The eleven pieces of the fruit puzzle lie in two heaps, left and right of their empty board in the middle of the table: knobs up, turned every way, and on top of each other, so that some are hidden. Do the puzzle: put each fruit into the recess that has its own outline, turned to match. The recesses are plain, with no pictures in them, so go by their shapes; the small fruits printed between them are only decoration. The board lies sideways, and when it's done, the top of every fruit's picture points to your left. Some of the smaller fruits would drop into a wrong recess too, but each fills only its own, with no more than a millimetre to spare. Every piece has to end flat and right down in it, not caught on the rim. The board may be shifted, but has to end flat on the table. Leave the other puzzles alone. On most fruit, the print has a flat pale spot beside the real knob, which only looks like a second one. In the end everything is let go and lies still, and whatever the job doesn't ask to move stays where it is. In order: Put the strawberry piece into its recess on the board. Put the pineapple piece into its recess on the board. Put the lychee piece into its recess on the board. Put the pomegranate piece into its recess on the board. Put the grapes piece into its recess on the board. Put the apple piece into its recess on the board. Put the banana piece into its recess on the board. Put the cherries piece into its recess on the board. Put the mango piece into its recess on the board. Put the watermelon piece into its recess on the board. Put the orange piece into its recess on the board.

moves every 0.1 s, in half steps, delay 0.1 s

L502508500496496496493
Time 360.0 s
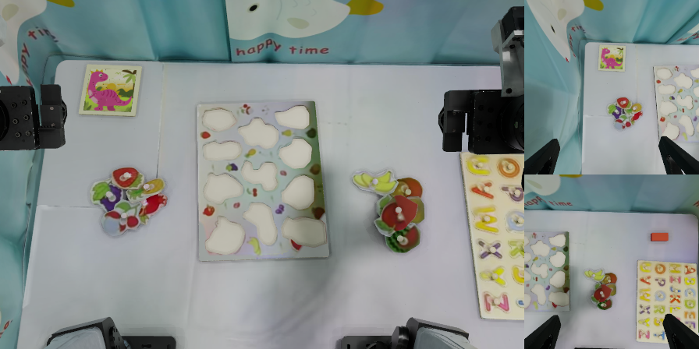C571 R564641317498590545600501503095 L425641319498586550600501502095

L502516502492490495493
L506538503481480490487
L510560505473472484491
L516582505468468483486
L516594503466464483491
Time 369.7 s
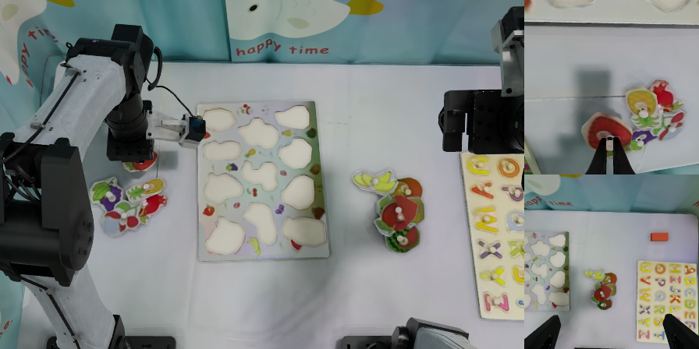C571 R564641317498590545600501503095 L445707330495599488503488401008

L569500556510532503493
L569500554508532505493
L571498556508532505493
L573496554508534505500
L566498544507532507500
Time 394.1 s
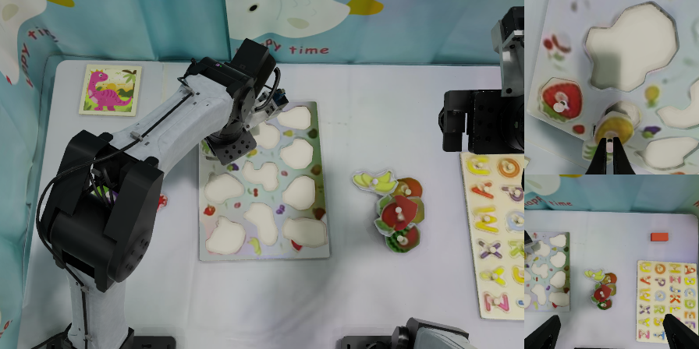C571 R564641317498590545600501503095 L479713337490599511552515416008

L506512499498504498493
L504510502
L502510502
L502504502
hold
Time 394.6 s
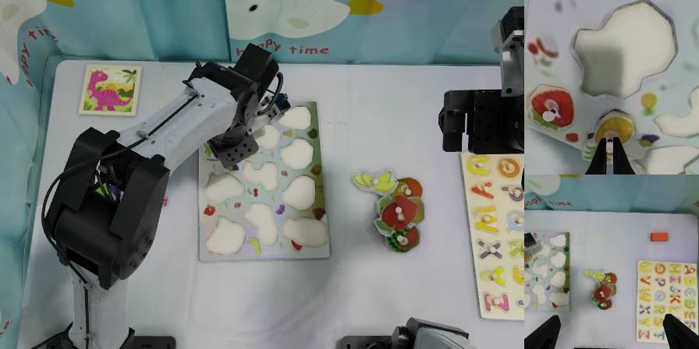C571 R564641317498590545600501503095 L479715336490599511551514415008

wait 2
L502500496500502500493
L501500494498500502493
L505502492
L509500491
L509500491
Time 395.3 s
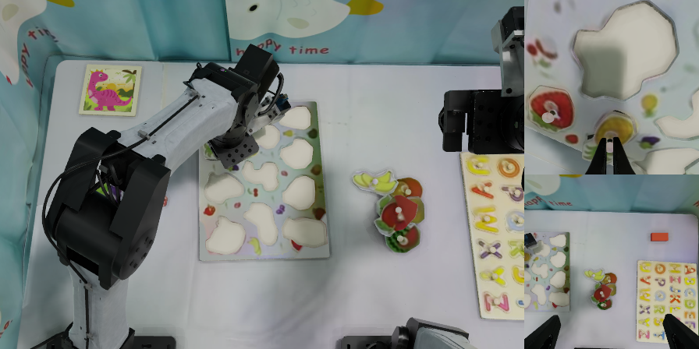C571 R564641317498590545600501503095 L480715336489599511551515415008

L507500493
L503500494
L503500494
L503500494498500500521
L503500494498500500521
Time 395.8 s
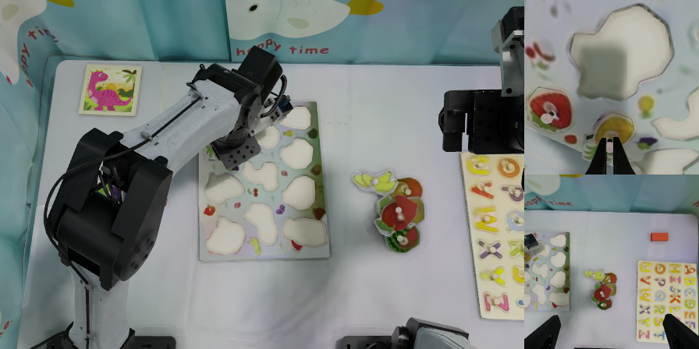C571 R564641317498590545600501503095 L480715336489599512550516415010

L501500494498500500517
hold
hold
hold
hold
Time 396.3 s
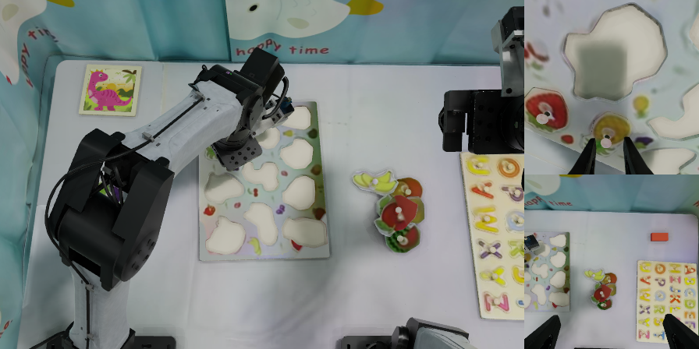C571 R564641317498590545600501503095 L481715335489599511550515415028

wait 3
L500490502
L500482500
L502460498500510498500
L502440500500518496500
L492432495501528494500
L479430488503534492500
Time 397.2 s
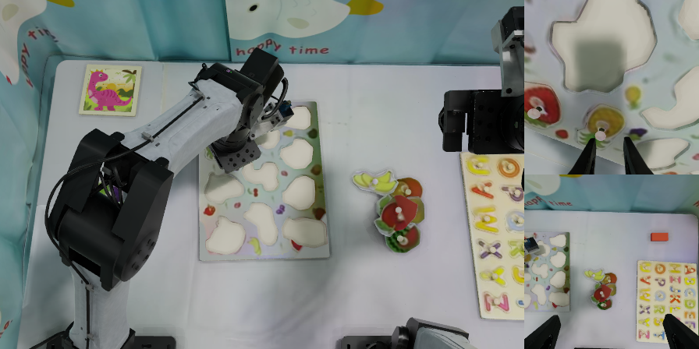C571 R564641317498590545600501503095 L480714333488599507547512413028

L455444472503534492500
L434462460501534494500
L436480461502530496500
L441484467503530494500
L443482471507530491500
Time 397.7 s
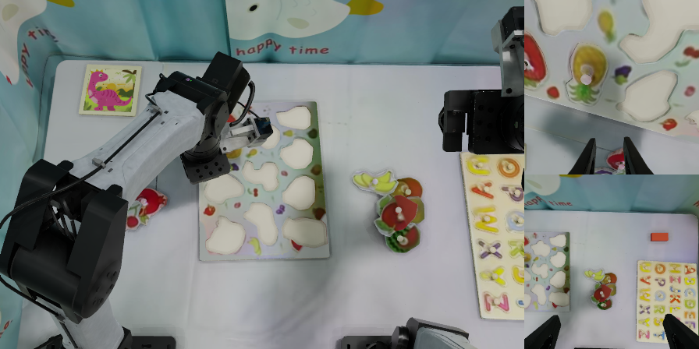C571 R564641317498590545600501503095 L469708325491599505533508406028

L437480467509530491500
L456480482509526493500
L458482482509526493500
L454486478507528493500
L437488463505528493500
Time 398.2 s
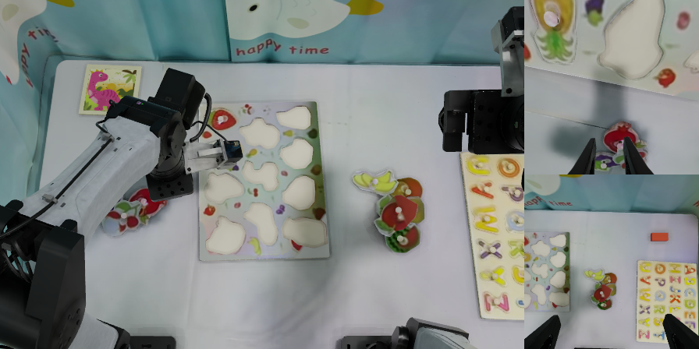C571 R564641317498590545600501503095 L457707317494600506522507403028

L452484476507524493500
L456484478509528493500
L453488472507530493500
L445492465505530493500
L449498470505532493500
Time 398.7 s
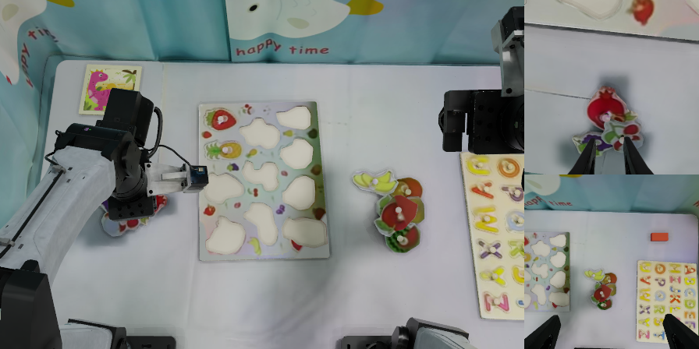C571 R564641317498590545600501503095 L445707310497600506513507401028

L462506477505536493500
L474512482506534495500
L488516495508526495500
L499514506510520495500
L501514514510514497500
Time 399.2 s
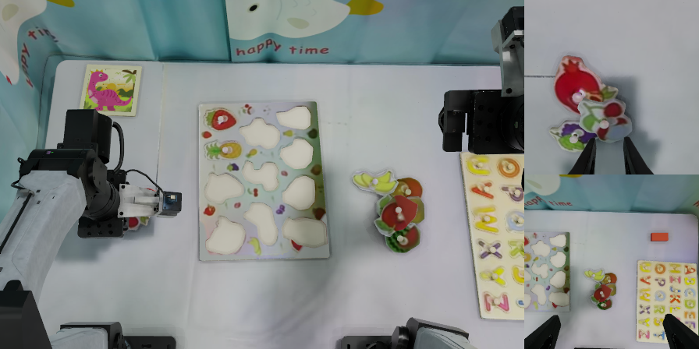C571 R564641317498590545600501503095 L437710304500600505500505400028

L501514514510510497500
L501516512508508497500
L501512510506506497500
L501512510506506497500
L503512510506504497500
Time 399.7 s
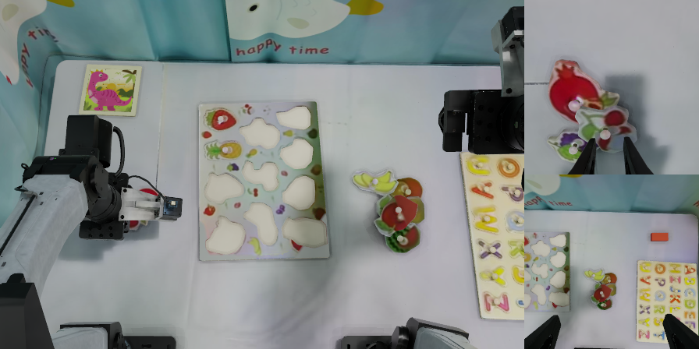C571 R564641317498590545600501503095 L437713304501600507497507400028

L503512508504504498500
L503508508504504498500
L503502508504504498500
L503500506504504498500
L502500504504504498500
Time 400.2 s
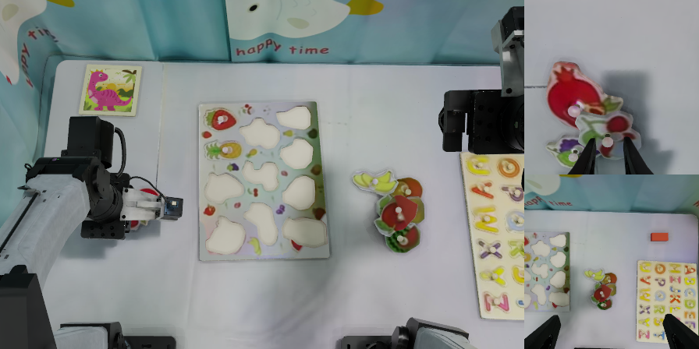C571 R564641317498590545600501503095 L437715305501600507497507400028

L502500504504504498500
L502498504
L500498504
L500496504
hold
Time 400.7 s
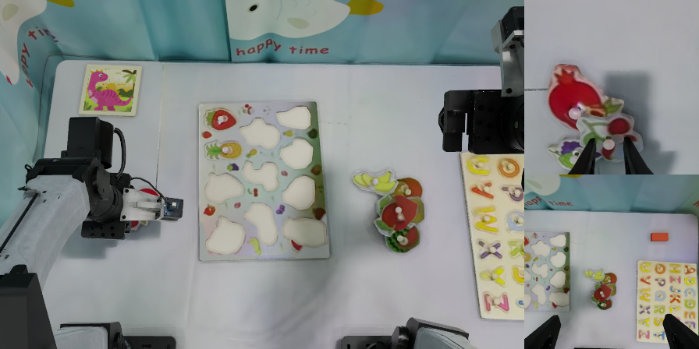C571 R564641317498590545600501503095 L437716305502600508495508400028

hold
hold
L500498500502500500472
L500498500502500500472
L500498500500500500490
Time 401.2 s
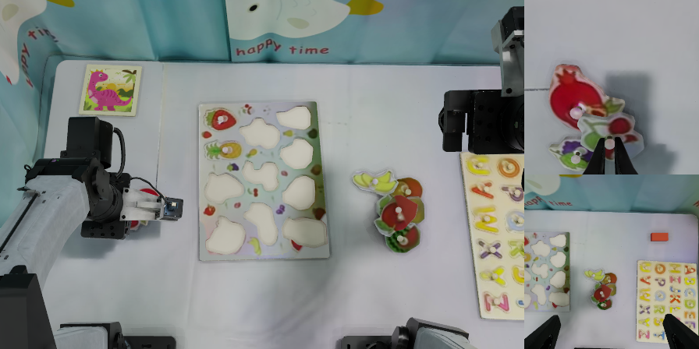C571 R564641317498590545600501503095 L437715305502600509495509401010

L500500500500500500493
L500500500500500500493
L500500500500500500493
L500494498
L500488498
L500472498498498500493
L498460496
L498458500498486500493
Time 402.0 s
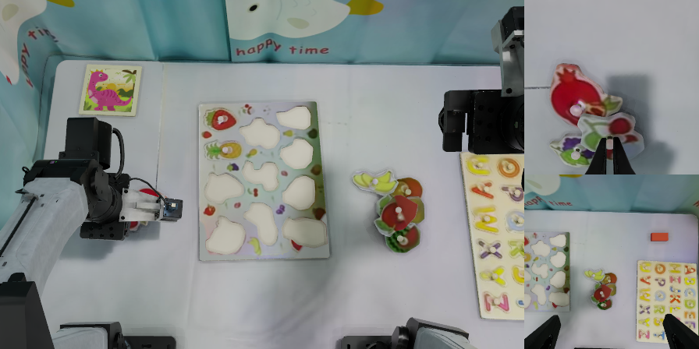C571 R564641317498590545600501503095 L437714305502600509495509401008

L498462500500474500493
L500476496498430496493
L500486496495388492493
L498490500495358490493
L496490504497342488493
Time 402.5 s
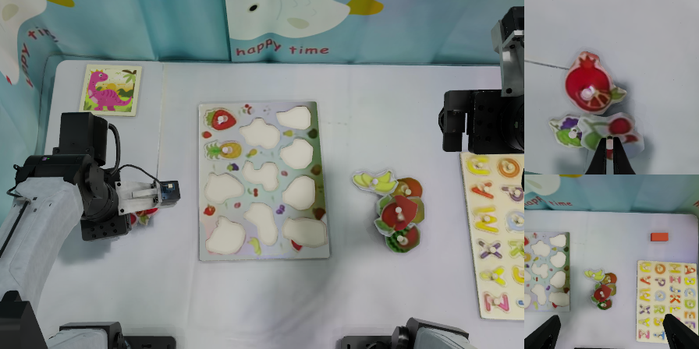C571 R564641317498590545600501503095 L437710304502600508527507404008

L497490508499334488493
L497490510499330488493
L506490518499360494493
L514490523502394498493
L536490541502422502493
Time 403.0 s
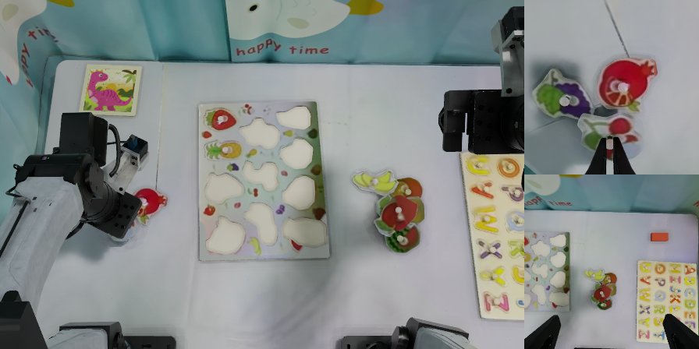C571 R564641317498590545600501503095 L439709304502600508592501461008

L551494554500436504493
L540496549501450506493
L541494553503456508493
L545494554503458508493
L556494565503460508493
